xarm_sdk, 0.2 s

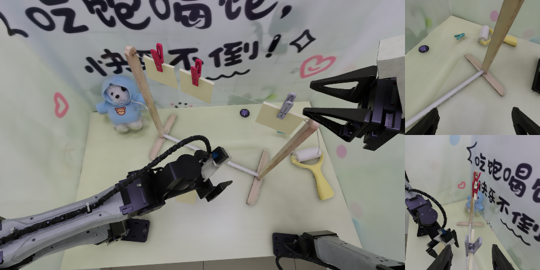R 231 -127 510, 32 91 -28, 95 -30 9, 47. L 187 -11 201, 41 -73 -55, -83 -54 9, 84. Camera 46 29 754, 41 4 -91, 9 -100 0
right.set_servo_cartesian([230.6, -126.9, 510.0, 161.7, -72.8, 89.8])
right.set_gripper_position(430)
left.set_servo_cartesian([186.8, -11.1, 200.6, 170.3, -56.1, -48.7])
left.set_gripper_position(765)

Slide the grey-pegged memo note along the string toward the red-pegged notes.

right.set_servo_cartesian([232.8, -136.2, 504.5, 182.1, -73.3, 68.2])
right.set_gripper_position(422)
left.set_servo_cartesian([194.4, -13.3, 255.1, 147.6, -57.6, -17.2])
left.set_gripper_position(778)
